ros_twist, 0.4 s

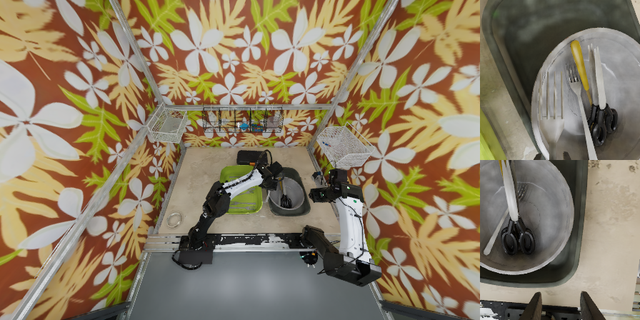R 185 -335 204, 36 3 -93, 8 -100 0, 34. L 278 -128 129, 17 -34 -93, -38 -89 25, 19. Camera -119 64 893, 63 0 -78, -1 -100 0

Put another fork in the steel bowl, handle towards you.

right_twist: {linear: {x: 0.000, y: 0.000, z: 0.000}, angular: {x: 0.00, y: 0.00, z: 0.00}}
right_gripper: {position: 0.034}
left_twist: {linear: {x: -0.011, y: -0.114, z: -0.086}, angular: {x: -0.16, y: 0.07, z: 0.82}}
left_gripper: {position: 0.000}
